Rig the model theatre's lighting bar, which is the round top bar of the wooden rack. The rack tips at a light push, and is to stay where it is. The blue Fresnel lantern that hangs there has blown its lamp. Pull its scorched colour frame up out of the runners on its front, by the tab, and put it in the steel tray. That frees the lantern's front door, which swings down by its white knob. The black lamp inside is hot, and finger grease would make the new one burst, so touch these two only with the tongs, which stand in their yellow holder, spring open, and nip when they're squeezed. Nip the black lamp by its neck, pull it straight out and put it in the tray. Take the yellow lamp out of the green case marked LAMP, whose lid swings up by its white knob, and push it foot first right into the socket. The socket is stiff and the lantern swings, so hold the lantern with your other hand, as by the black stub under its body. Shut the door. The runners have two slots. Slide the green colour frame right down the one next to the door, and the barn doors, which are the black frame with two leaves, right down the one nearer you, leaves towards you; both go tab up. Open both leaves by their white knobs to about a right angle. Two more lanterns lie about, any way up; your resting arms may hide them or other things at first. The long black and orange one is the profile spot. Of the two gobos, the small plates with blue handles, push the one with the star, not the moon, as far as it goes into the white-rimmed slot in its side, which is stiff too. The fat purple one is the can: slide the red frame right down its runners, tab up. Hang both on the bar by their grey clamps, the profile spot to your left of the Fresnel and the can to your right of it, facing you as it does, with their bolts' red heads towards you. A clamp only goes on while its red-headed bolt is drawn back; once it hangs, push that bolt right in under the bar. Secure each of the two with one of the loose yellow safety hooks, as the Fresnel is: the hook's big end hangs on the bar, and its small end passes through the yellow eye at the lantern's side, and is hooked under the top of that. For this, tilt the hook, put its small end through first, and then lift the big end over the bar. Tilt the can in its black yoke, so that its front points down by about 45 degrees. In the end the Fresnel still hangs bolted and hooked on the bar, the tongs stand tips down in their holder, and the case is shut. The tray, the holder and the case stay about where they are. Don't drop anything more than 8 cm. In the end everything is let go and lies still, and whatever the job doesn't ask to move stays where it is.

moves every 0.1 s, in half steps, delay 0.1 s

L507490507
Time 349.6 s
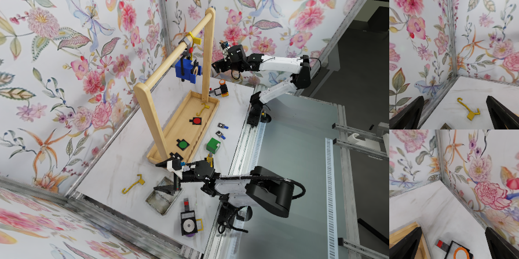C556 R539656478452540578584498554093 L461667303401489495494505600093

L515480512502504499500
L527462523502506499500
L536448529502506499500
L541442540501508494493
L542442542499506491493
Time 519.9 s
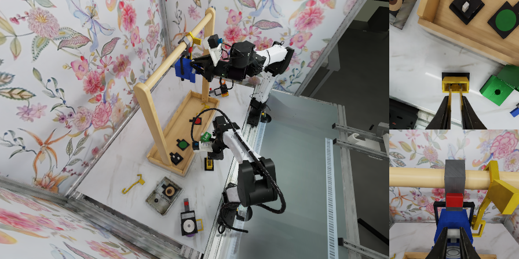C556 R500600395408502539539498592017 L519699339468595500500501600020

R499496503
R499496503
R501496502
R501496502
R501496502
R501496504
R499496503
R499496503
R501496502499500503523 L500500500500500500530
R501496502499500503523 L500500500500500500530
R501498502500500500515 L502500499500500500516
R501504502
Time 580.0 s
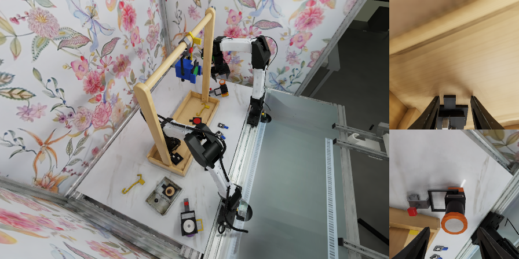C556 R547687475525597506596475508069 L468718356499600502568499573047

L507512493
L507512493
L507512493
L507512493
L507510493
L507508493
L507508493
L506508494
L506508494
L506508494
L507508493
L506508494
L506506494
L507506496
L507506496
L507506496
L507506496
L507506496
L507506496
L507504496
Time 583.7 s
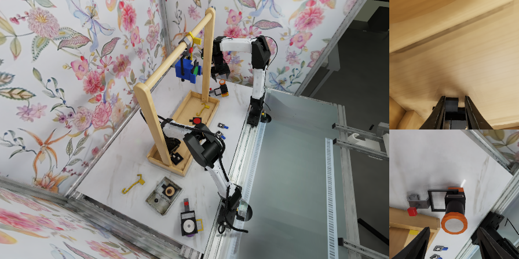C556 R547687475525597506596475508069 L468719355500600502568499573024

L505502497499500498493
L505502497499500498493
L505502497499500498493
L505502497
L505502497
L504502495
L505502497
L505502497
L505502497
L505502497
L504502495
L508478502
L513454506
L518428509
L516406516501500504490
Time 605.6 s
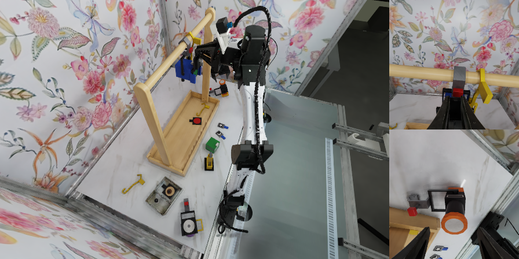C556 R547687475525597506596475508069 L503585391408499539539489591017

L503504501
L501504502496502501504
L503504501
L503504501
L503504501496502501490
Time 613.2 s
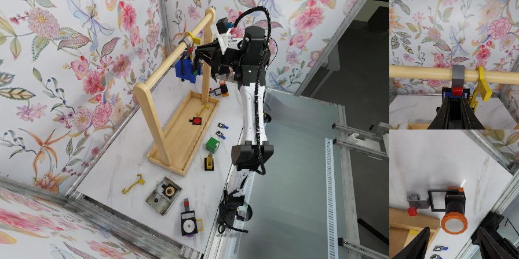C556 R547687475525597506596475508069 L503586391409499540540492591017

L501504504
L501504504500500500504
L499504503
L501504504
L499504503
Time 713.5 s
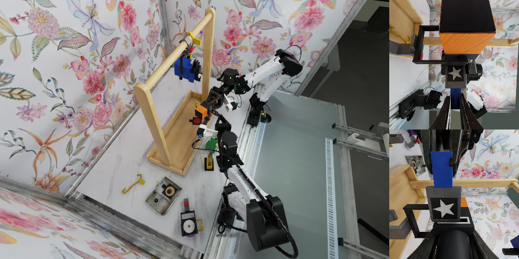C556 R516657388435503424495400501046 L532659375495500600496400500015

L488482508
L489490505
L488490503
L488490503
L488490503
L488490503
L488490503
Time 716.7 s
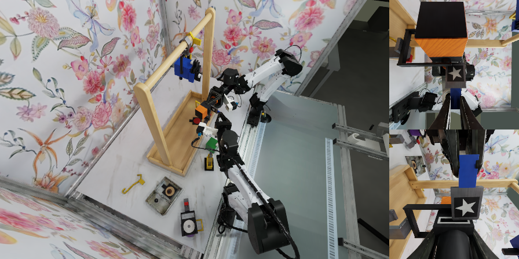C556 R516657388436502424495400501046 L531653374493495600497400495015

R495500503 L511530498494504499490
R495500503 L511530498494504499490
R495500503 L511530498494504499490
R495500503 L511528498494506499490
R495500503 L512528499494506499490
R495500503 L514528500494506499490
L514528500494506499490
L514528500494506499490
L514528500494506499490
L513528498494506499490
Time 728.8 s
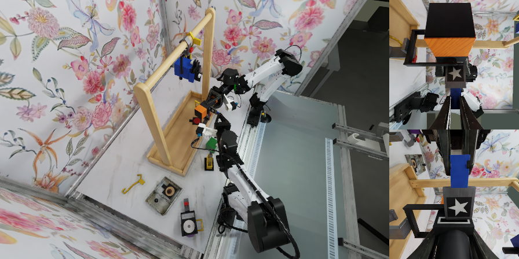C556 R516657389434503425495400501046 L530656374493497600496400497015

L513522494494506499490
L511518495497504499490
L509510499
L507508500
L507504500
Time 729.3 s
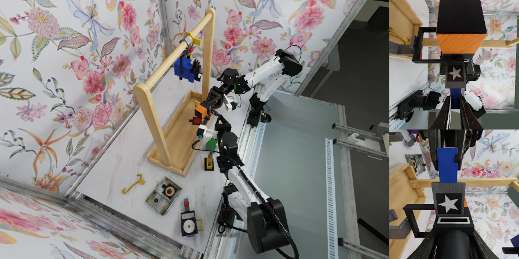C556 R516657389434503425495400501046 L531658374494499600496400499015

L504504499
L504504499
L504504499
L504504499
L504504499
L504502499
L504502499
L504502499
L506500501
L506500501
L504496502
L504492502
L504492502
L504492502
L504492502
L504492502
L505492504
L502492503
L502492503
L502494503
L501494502
L501494502
L501494502
L501494502
L501492502
L501494502
L501496502
L501496502
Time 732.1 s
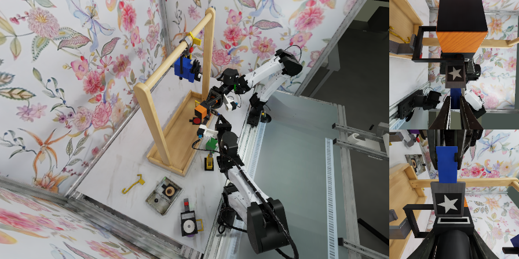C556 R516657389434503425495400501046 L532658374494499600495400499015

L501496502
L501496502
L501496502
L501496502
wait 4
L498500504
L496500505
L494500506
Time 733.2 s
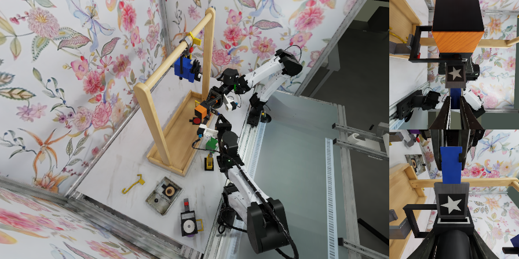C556 R516657389434503425495400501046 L532658374494499600496400499015

L493500507
L493498507500498500490
L491496508
L490494507
L487496506500496500490
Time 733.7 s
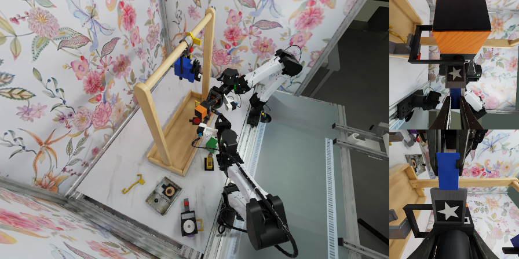C556 R516657389434503425495400501046 L532658376495500600495400500015

L488496503
L489496502
L488496501
L488496501
L488496501
L488496501
L488496501
L488496501
L488496501
L488496501
L490496499
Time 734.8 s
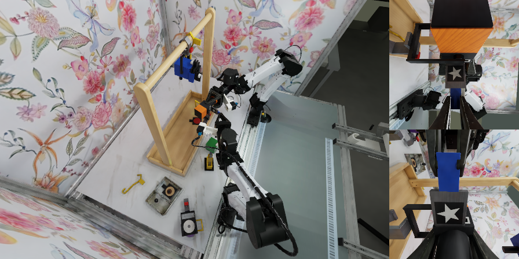C556 R515657389434503425495400501046 L532658376496501600495400501015

L492496498
L492496498
L492496498
L492496498
L492496498
L493498500
L493498500
L493496500
L493496500
L493496500
L493498500
L493498500
L493498500
L493496500
L497498495
L502498492503498501490
L504498488
L508500483504500502490
L507502486
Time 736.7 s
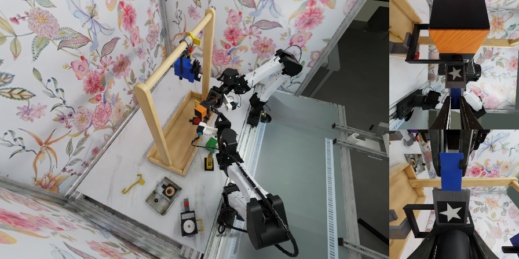C556 R516657389435502424495400501046 L532656376495499600495400499015

L508510490
R495502503 L508518494
R495500503 L508520494
R495500503 L507520496
R495500503 L507520496
R495500503 L508520494
R495500503 L508520494
R495500503 L508520494
R495500503 L507520496
R495502503 L508520494
R495500503 L507520496
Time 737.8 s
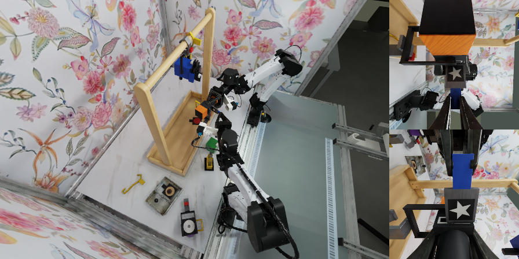C556 R516657388435503424495400501046 L532655375495498600496400497015

R495500503 L507518496
R495500503 L507518496
R495500503 L507518496
R495500503 L507518496
R496500505 L507518496
R496500505 L508516497
R496500505 L507512500
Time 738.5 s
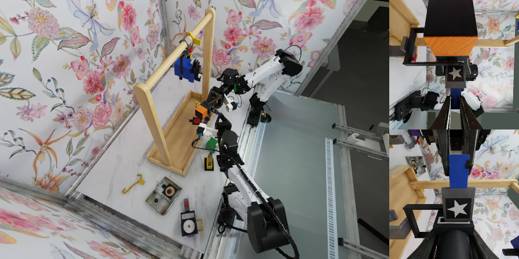C556 R516657388436503424495400501046 L531657374494498600496400498015

R496498505 L506506501
R494498506 L507504500
R494498506 L508504502
R494498506 L508504502
R494498506 L510504501
R494498506 L508504502
R494498506 L502504506499502498490
R496498505 L495502511498500501490
R496498505 L493502512
R496498505 L493498514
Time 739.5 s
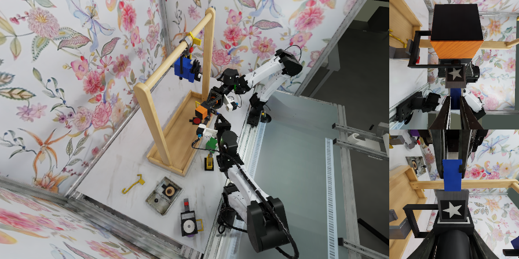C556 R516657388435503424494400501046 L530658375492499600496400499015

R498496504 L491496516
R498496504 L488496518
R498496501 L488494518
R498494501 L493494514
R500494500 L497494509
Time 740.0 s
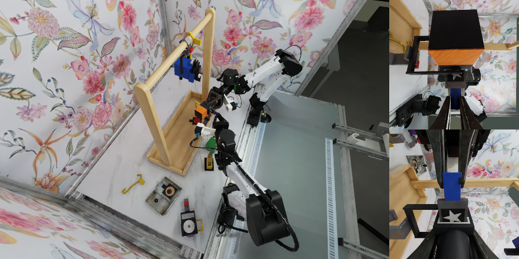C556 R516657388435504424494400501046 L528658377492499600497400499015

R498494501 L502494506
R498494501 L502494506
R499494503 L502494506
R500494500 L502494506
R500494500 L502494506
R500494500 L502494506
R499494503 L502494506
R499494503 L502494506
R498496501 L502494506
R500494500 L502494503
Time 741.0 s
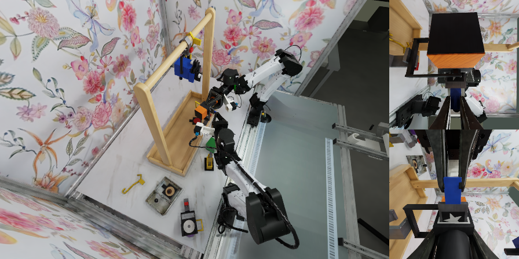C556 R516657388435504424494400501046 L528658377492499600496400499015

R500494500 L504496502
R500494500 L506496501
R500494500 L506496501
R500494500 L506496501
R500494500 L506496501
R500496500 L506496501
R500494500 L506496501
R500496500 L504498499
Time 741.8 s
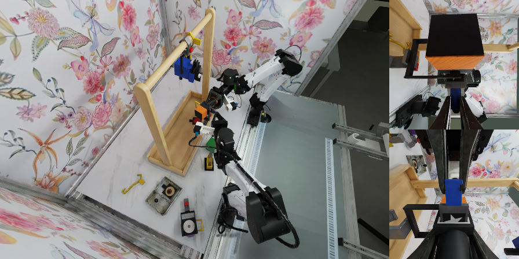C556 R516657388435503424494400501046 L527658378492499600496400499015

L504498499
L504498499
L504498499
L504498499
L504498499
L504498499
L503498501
L499498503
L492498506
L488500508
L485500510
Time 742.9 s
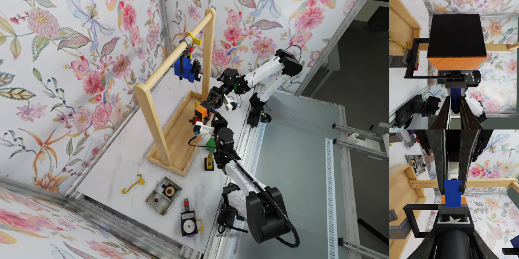C556 R516657388435503424495400501046 L527657378492500600496400499015

L487500509502502499490
L484502508
L484502508
L483504507499502498490
L481504508
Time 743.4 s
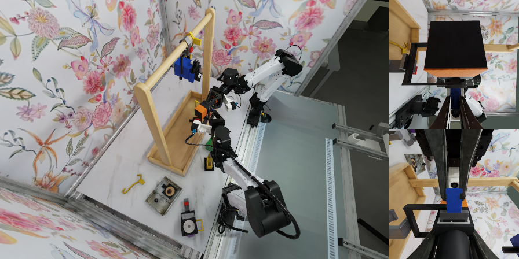C556 R515657389434503425495400501046 L525657380495499600497400499015

R502500496 L480504506
R504500495 L478504507
R504500495 L478504507
R504500495 L477504508
R504500495 L475504509502496499490
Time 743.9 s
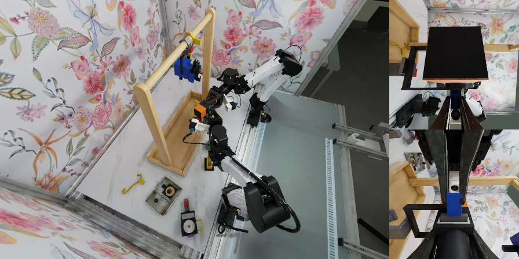C556 R515657389433503426495400501046 L523657381497499600496400499015

R504500495 L473504511
R506500494 L473504511
R507500493 L473504511
R508500490500494500490 L473504511499494498490
R508500490500494500490 L477504508499494498490
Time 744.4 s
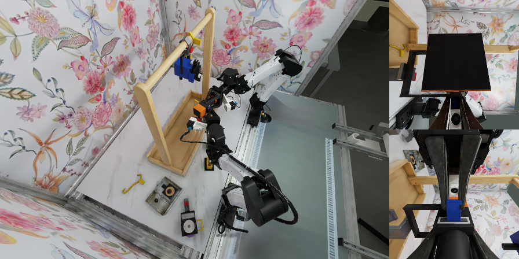C556 R514657390432503427495400501046 L521657383499499600497400499015

R509500489500492500490 L479504504499494498490
R513500487500490500490 L481504503501492497490
R513500487500490500490 L482504502501492497490
R512500485500490500490 L482504502501492497490
R513500484500490500490 L482504502499492498490
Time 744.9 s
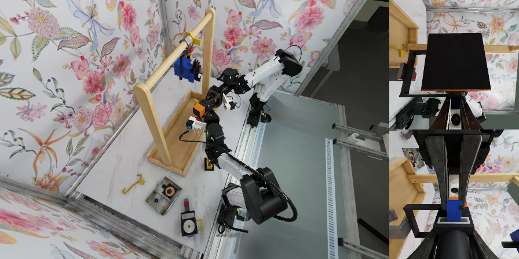C556 R514657391431503428495400501046 L521657383499499600496400499015

R513500484500490500490 L482504502499492498490
R513500484500490500490 L482504502501492497490
R512500485500490500490 L482504502501492497490
R512500485500490500490 L482504502499492498490
R513500487500490500490 L482504502499492498490
R513500487500490500490 L482504502501492497490
R512500485500490500490 L482504502501492497490
R512500485500490500490 L482504502499492498490
R512500485500490500490 L482504502499492498490
R512500485500490500490 L482504502499492498490
R512500485500490500490 L482504502499492498490
R513500487500490500490 L482504502499492498490
R513502487500490500490 L486504500499492498490
R513500487500490500490 L492504498501492497490
R513502487500490500490 L497504495499490498490
R513500487500490500490 L501504494499490498490
R513500487500490500490 L503504491499488498490
R511502488502490499490 L502504489499488498490
R509504489502492499490 L506506487499490498490
R508506490502494499490 L508508487501490497490
R507508493 L507510488501492497520
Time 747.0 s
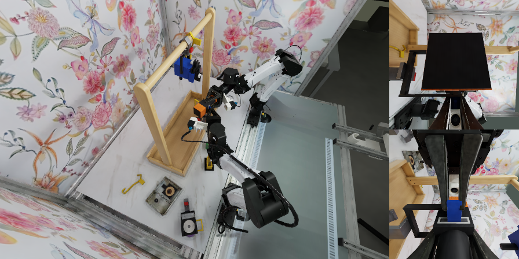C556 R515656390433502426496400501046 L522656382496499600497400499015

R504508495 L503510491501494497520
R502508499 L503510493499496498515
R498506504 L500512493
R497508507 L500512493
R497508507 L499514491
R497508507 L498514479
R497508507 L501514468
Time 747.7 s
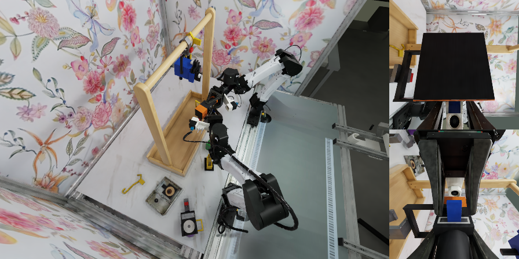C556 R516656388436502424496400501046 L523656382496498600497400498033

R496506508 L501514458
R492506510501506497490 L499516455
R491506511501508497490 L499522467495498496500
R487506513501510497490 L506530472492502496500
R487506516501512497490 L511534476492504496500
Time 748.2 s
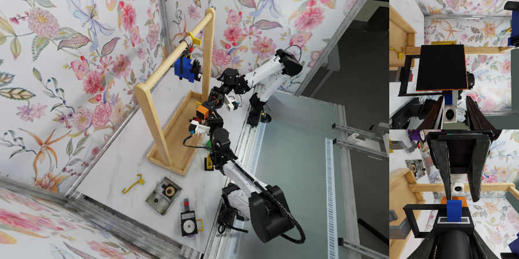C556 R517656387438502421496400501046 L522653376492495600498400495033

R487506516501512497490 L511532473492504496500
R485506517501512497490 L513528477493504497500
R485506517501512497490 L513526477495504496500
R485506517501512497490 L512530478492506496500
R485506517501512497490 L512532478492506496500
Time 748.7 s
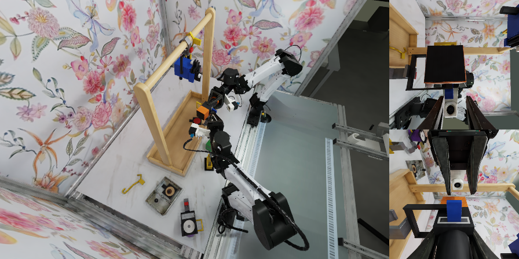C556 R518656387439502421496400501046 L522654372491496599498400496033

R485506517501514497490 L512528485492506496500
R486506514501512497490 L515530490492506496500
R487506516501512497490 L513530494492506496500
R487506516501512497490 L513528494495506496500
R487506516501512497490 L513526494495506496500
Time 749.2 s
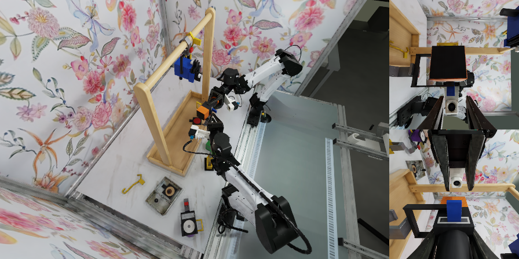C556 R518656387439502421496400501046 L522654371491497600497400497033

R487506516501512497490 L513526494495506496500
R487506516501512497490 L513524494496504498500
R487506513501510497490 L513522494496504498500
R491506511502508499490 L511522495496504498500
R494504506 L511522495496504498500
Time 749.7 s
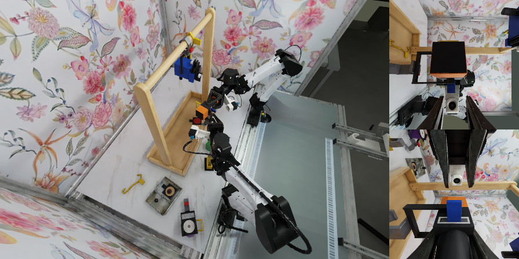C556 R517656387436502423495400501046 L522655371491497600497400497033

R498502504 L513522494496506498500
R498502504 L513522494496506498500
L511522495496504498500
L511522495496504498500
L511522495496504498500
L511522495496504498500
L511522495496504498500
L511522495496504498500
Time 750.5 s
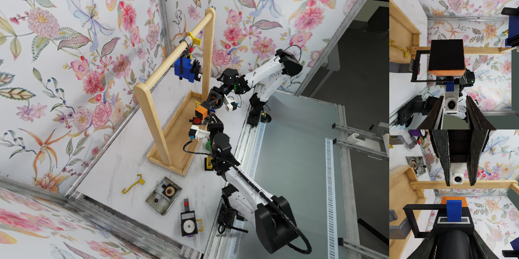C556 R516657388436503423495400500046 L522655371491498600497400497033

L510518493
L508508497
L506502498
L504502499
L504502499
